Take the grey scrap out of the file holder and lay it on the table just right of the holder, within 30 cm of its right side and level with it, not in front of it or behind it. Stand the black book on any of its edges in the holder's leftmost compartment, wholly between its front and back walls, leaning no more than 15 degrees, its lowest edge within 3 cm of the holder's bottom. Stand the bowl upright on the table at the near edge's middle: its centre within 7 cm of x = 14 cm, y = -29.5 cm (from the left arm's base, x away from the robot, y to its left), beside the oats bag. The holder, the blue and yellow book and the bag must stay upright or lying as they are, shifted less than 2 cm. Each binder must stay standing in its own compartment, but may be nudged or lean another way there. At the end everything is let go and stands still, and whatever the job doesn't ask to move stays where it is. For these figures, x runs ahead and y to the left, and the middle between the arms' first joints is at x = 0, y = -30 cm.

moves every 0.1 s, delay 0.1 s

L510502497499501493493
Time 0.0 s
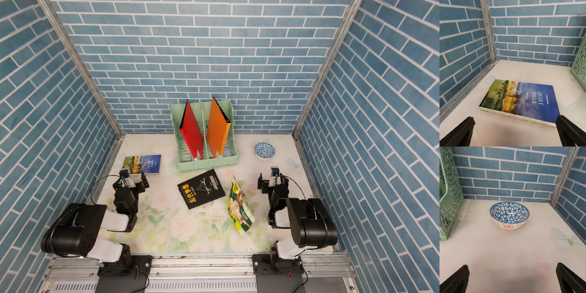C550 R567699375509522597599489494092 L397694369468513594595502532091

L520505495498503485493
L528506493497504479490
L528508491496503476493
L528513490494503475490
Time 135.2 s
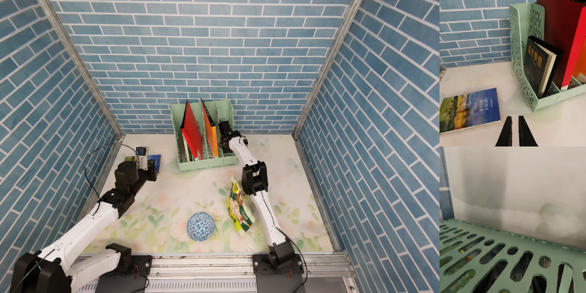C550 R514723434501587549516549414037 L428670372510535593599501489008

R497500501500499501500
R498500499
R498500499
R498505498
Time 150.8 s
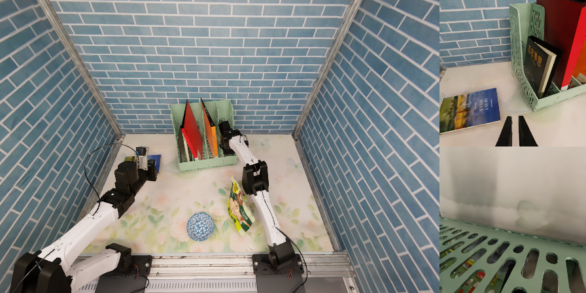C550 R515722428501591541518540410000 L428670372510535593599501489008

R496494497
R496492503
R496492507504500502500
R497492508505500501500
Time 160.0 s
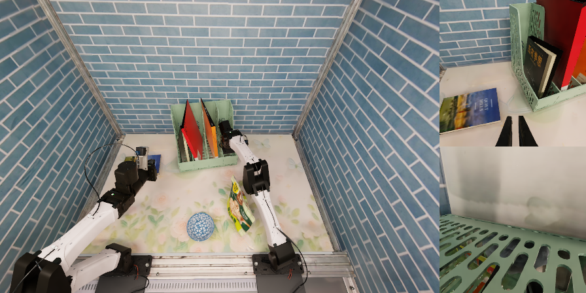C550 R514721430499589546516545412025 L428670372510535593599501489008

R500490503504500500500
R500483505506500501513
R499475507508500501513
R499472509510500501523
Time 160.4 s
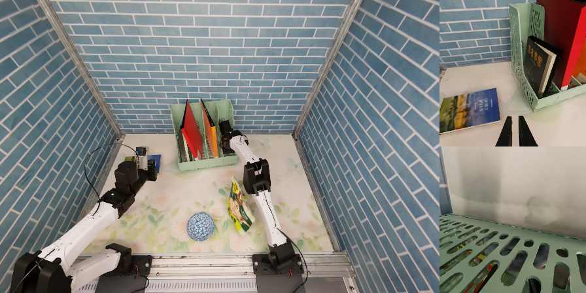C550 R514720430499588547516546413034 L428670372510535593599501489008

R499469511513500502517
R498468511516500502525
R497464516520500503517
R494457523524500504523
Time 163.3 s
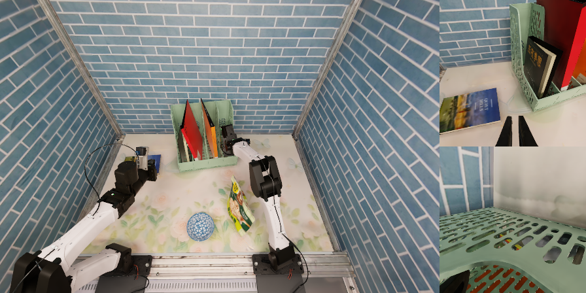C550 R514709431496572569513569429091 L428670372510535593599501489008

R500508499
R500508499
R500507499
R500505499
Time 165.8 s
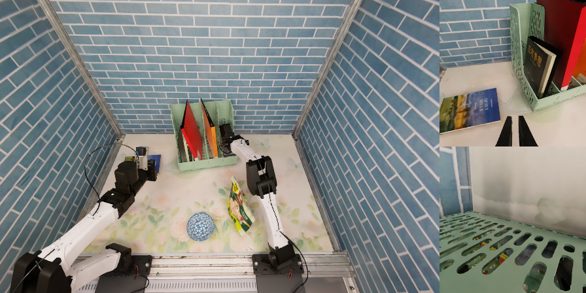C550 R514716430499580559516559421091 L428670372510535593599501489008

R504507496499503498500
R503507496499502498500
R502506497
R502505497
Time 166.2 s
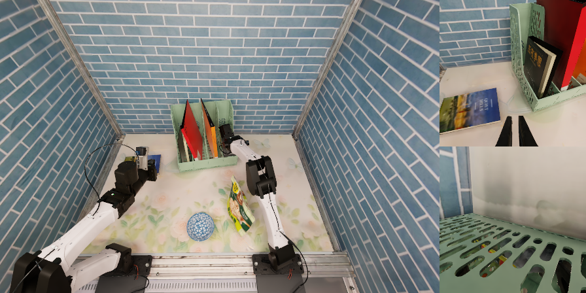C550 R514717430502580560515559421091 L428670372510535593599501489008

R502505496
R502505496
R501501499
R501496501499500501500
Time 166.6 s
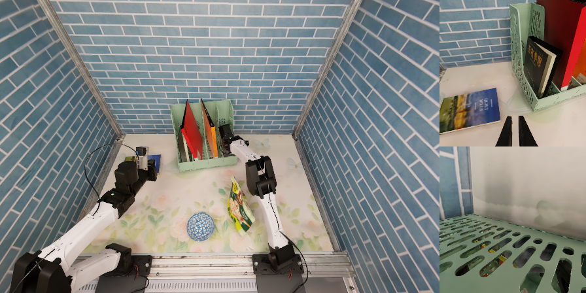C550 R514717430502580560515560421091 L428670372510535593599501489008

R501493502498500500500
R500491502497500500500
R500489502496499500500
R500487500495499500500
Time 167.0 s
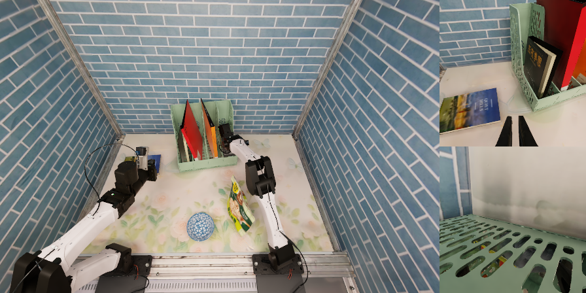C550 R514717431503581559515558420091 L428670372510535593599501489008

R501488497494499500500
R500491494493499500500
R501497491493499500500
R501500491494499500500
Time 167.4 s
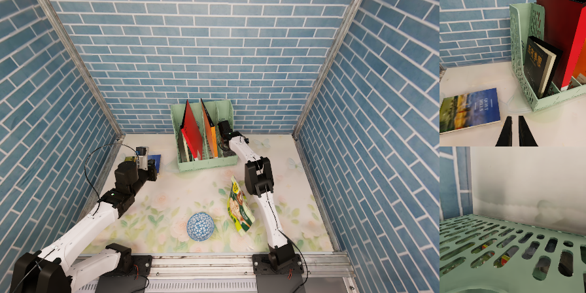C550 R515715430504584555516554417091 L428670372510535593599501489008

R500501493496499501500
R499499497
R498498499
R498498499
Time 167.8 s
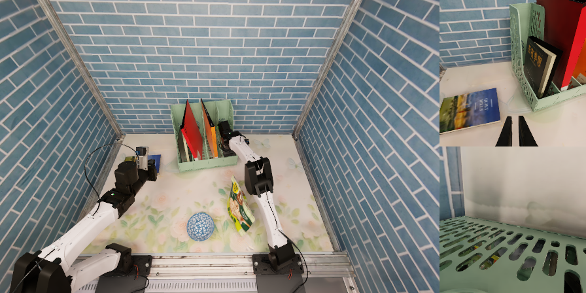C550 R515716428506585552516550415091 L428670372510535593599501489008

R498496500
R498496500
R498495501
R498495500
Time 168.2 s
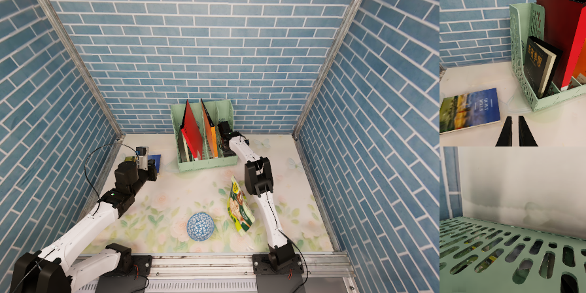C550 R515717428506586551516550415091 L428670372510535593599501489008

R498495501
R498495501
R499495501
R500494501
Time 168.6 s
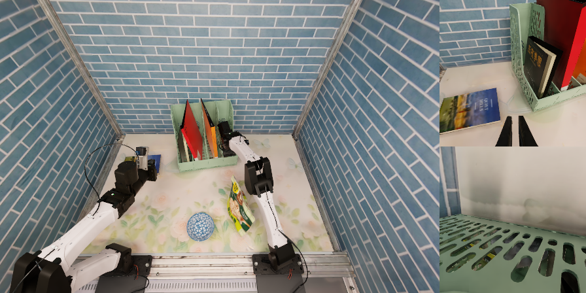C550 R515717428504586550516549414091 L428670372510535593599501489008

R500494501
R500494502
R500494502
R500494502
R500495501
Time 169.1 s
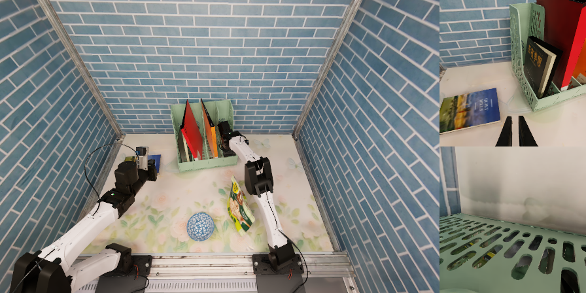C550 R514716428503586550516549415091 L428670372510535593599501489008

R501497501
R501497500
R501497500
R501497501
R501498500
R501498500
R500498500
R501498500
R500498500
hold
R500501500
R500504500
R500504501
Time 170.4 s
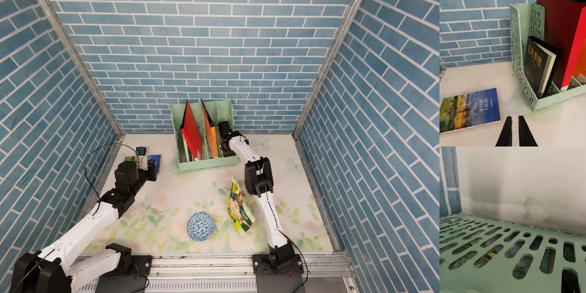C550 R515717427503586550516549414091 L428670372510535593599501489008

R500503502
R499503503503500501500
R500504503503500501500
R499502503504500501500
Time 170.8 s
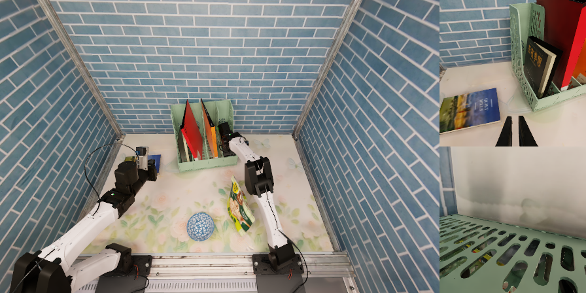C550 R515719427503586550516549415091 L428670372510535593599501489008

R499498504503500501500
R499498503
R499499503
R499499503
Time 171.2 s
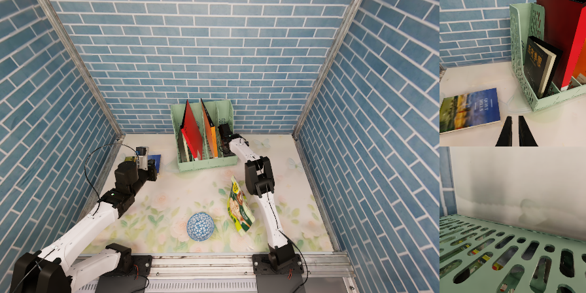C550 R515719427503585552516551415091 L428670372510535593599501489008

R499499502
R499499502
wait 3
R500499502503500500500
R499499504505500501500
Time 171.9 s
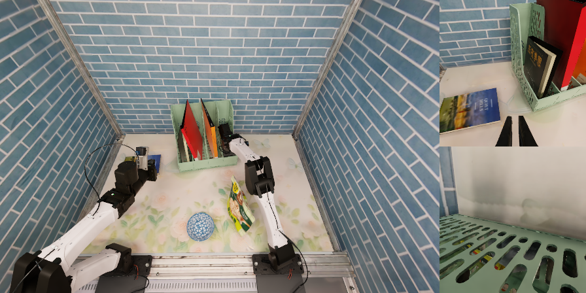C550 R514719428503585553516552416091 L428670372510535593599501489008

R500499504507500501500
R500498504508500501500
R500498504508500501500
R500498506509501501500
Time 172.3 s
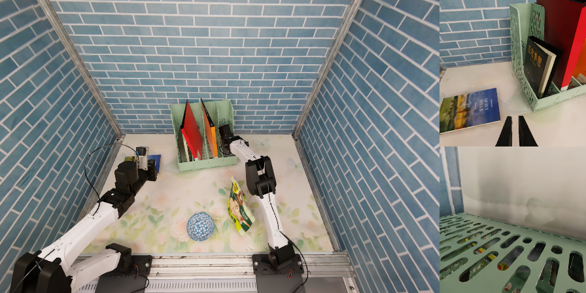C550 R514719429501582557515557419091 L428670372510535593599501489008

R500498506510501500500
R500497505510501500500
R500497504510501501500
R500497504511501501500
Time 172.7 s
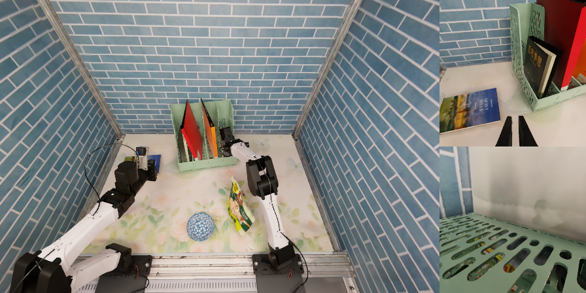C550 R514718430500576564514564424091 L428670372510535593599501489008

R500497503510500501500
R499497503510500501500
R499498503509500500500
R499498503508500500500
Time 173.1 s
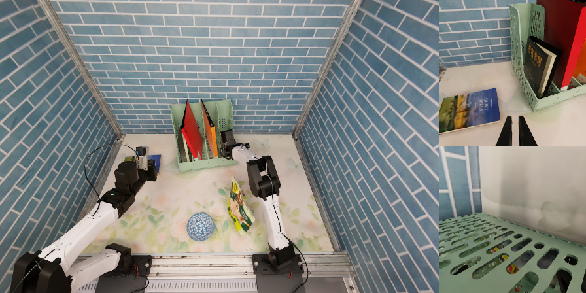C550 R515717431499570571512571431091 L428670372510535593599501489008

R499499502506500500500
R499499501505501500500
R500500500503501499500
hold
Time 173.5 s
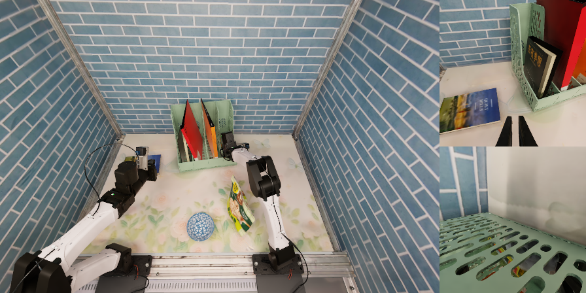C550 R514717432498566575512575435091 L428670372510535593599501489008

R500501498
R500501498
R500501497
R500501497
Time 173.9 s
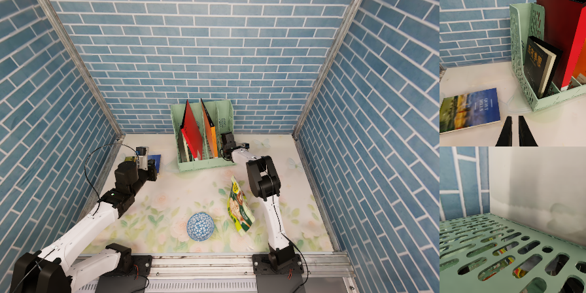C550 R515717433499565576512576436091 L428670372510535593599501489008

R499501498
R499501498
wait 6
R499503499
R499504500
R500505500
R500506500
R499506500
R499506501
R499506502
R499506502
R499506503
R499506504
R499506505
R499506505
R498505506
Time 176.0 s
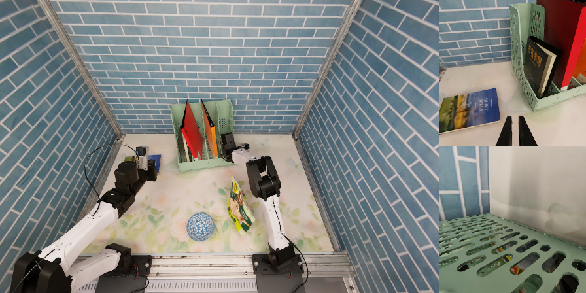C550 R515717432500565576512576436091 L428670372510535593599501489008

R498505507
R498505508
R498507507
R499509506
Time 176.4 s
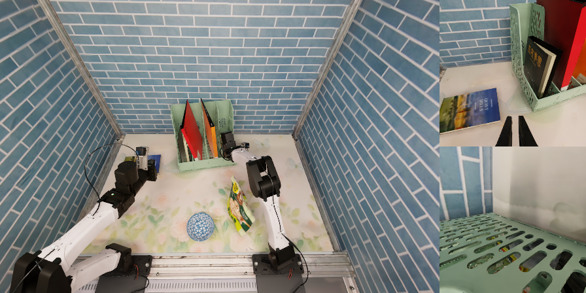C550 R514715433499564577512576436091 L428670372510535593599501489008

R499511505
R499511505
R499511506
R499511506
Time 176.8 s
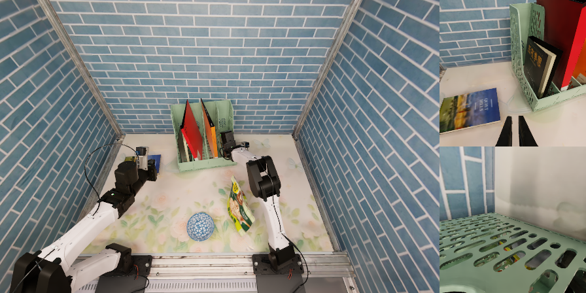C550 R514714433499564577512576437091 L428670372510535593599501489008

R499512505
R500514504
R500515504
R500514503
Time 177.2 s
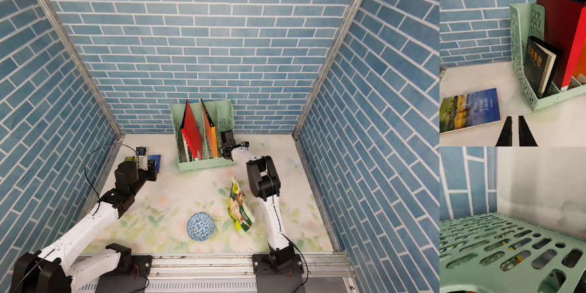C550 R514714434499564577512577437091 L428670372510535593599501489008

R501511502
R501510500
R501509499
R501509498
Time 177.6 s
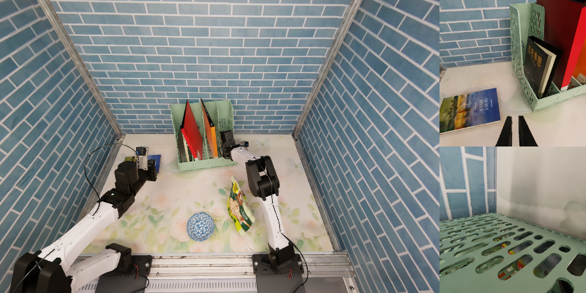C550 R513715435499563577512577437091 L428670372510535593599501489008

R501509498
R500509497
R500509497497499500500
R500509497497499500500
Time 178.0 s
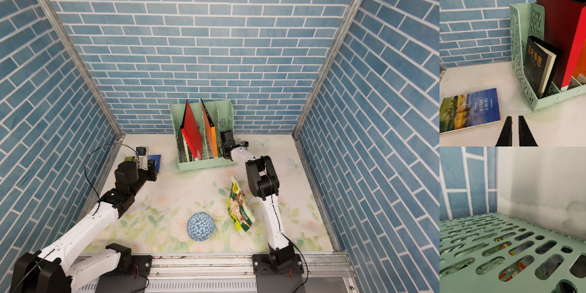C550 R513715435499563578512577438091 L428670372510535593599501489008

R500508497497499500500
R500502499
R499497502498500500500
R499494504497500500493
R500491504496500499493
R500489506495500499484
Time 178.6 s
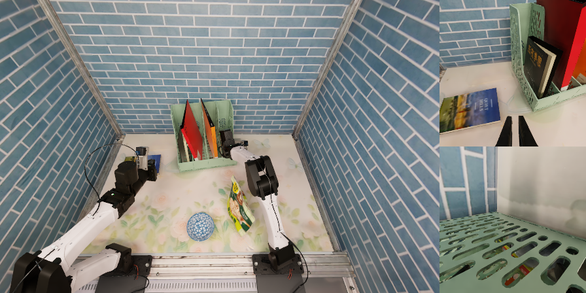C550 R513715436499565576512576436086 L428670372510535593599501489008

R500486507495500499488
R499485509496500500482
R499482509496500500488
R500485508496501500483
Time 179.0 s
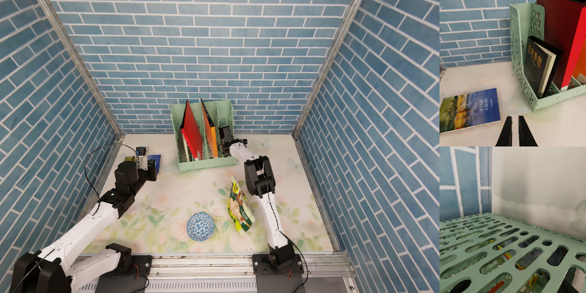C550 R512717438499570571514570430064 L428670372510535593599501489008

R500487507496501500489
R501490505496501500490
R501492504497501500500
R502490503
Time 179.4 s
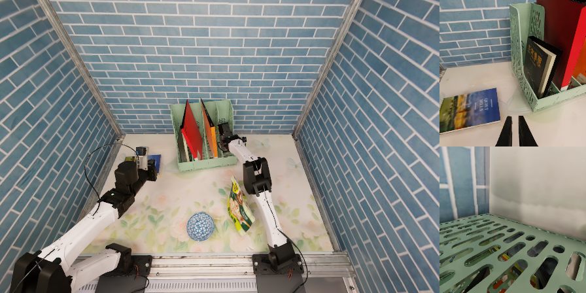C550 R512718441499574567515566426047 L428670372510535593599501489008

R502492501499502500500
R502494501499502500500
R502495501
R502497501
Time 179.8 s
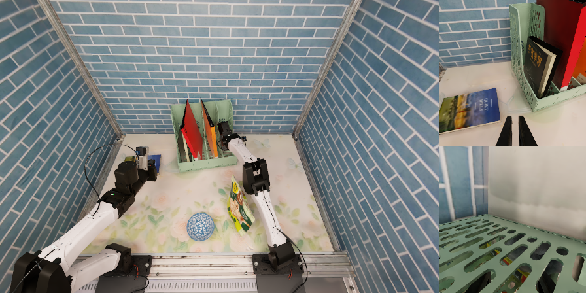C550 R511718441500576565516564425046 L428670372510535593599501489008

R502500501499502500500
hold
R502500500
R502500498
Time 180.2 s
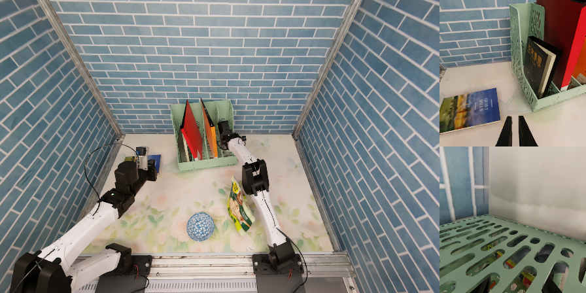C550 R511718442500576565515564425046 L428670372510535593599501489008

R503500498
R502500498
R503500498
R502500498
R502500498
R502500498
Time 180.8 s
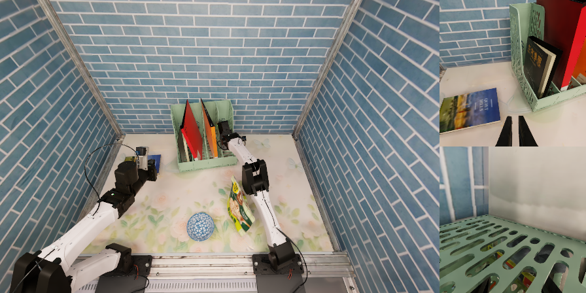C550 R511718442500576565515564425046 L428670372510535593599501489008

R503500498
R503500499
R503501497498500499500
R503502495
R503502492496500499500
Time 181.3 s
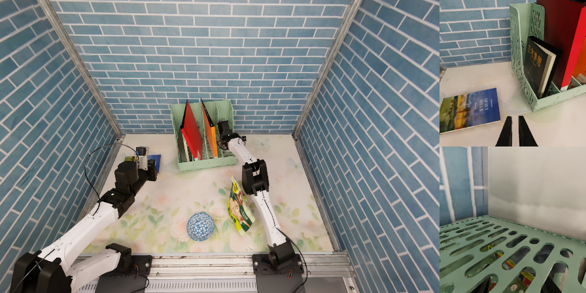C550 R511718442500576565514564425046 L428670372510535593599501489008

R504502489494500498500
R505502484492500498500
R506502479489500497500
R507503475487500497500
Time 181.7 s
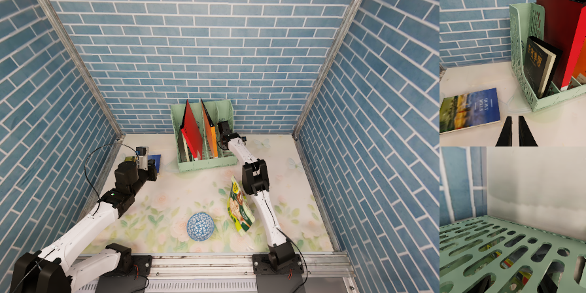C550 R512718441500577564513564424046 L428670372510535593599501489008

R507503471485499496500
R507504469485499496500
R506501470486499497500
R505497473488499498500
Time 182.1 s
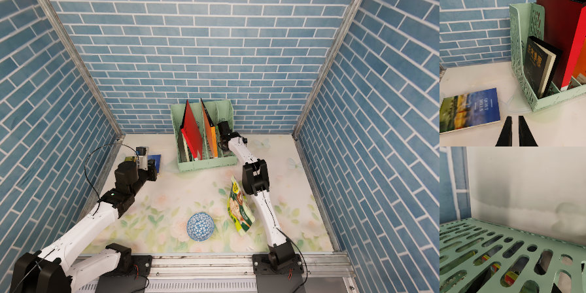C550 R514721435504583555515554417046 L428670372510535593599501489008

R503489478491499500500
R502489481492499500500
R501489482493498500500
R501488483493498500500
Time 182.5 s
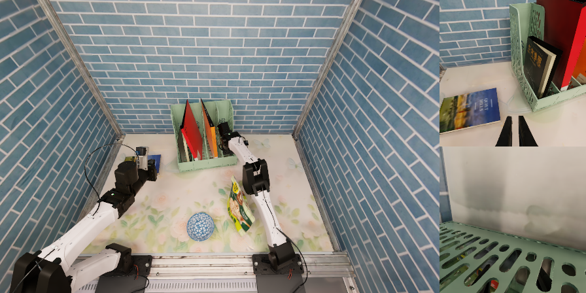C550 R515722431505587549515547413045 L428670372510535593599501489008

R502488484494499500500
R502488483494499500500
R502488483493499500500
R501488485494499500500
